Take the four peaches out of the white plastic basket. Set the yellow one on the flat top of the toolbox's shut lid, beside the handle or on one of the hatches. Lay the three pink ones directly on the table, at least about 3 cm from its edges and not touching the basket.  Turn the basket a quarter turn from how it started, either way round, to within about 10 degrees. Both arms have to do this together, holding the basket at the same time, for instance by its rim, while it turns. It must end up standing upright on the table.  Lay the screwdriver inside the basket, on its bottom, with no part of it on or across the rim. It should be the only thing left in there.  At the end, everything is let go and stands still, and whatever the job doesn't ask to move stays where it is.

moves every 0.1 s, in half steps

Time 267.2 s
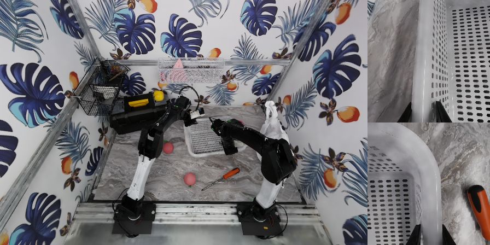C550 R568702361535593505512501401021 L520701418562574526518519403026

L496498504
L496498504
L494498504
L494498504
L494498504
L494496504
L494496504
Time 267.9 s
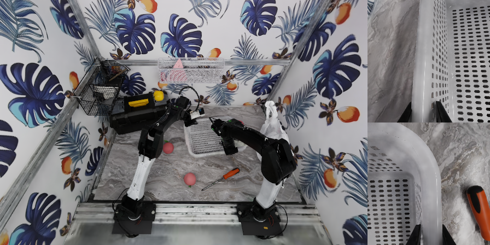C550 R569702361535593505512501401021 L520701418562574526518519403026

L494496504
R498500498498500500540 L494496504502498502540
R498500498498500500540 L496496504502498502540
R502498504504502498540 L499498490494504498537
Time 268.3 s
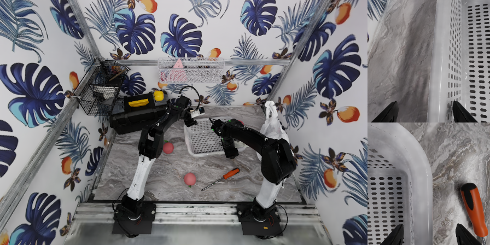C550 R568702358533594501513496401064 L519700422557574535522527406068

R503498514508502497521 L504502472486508495516
R503498516510502497512 L506504468484510495508
R503498516510502497500 L510502467486510495500
R503498516510502497500 L510500471487510493500
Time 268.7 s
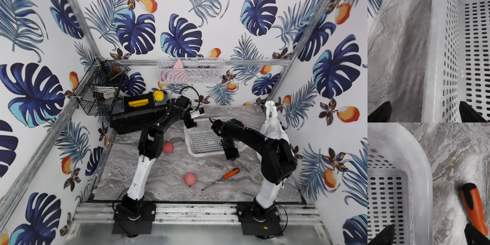C550 R568702359534594501513497401080 L519701420558576531521523405080

R503498514508502497500 L509496479492508495500
R503498510506502498500 L507494487496506494500
R502480498500498498500 L499474490502504494500
R501460488494494498500 L493456492508502493500
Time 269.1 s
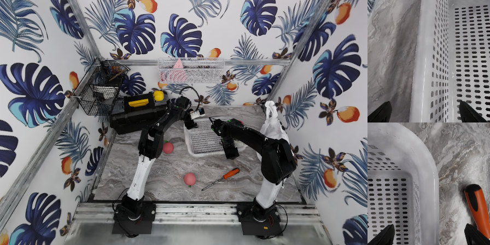C550 R568701360534594504513499401080 L520701418560575527519519404080

R494426476492488501500 L478424506514498493500
R491400463492482503500 L465396520519496491500
R489402427494476504495 L461396549523494488500
R491412396495474508495 L465408567525494490500
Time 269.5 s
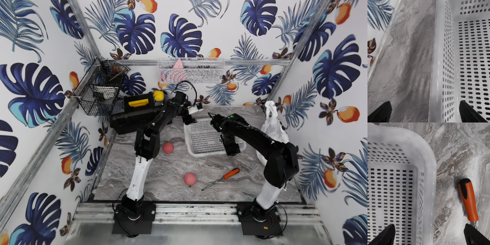C550 R565688357532594509521503402077 L516687421564569534522526406080

R495466374495472510494 L478444552518496493500
R499518370493472511494 L490492527506498500500
R499584396491472509494 L499544508494500504500
R490618437493472511494 L498556504490500507500
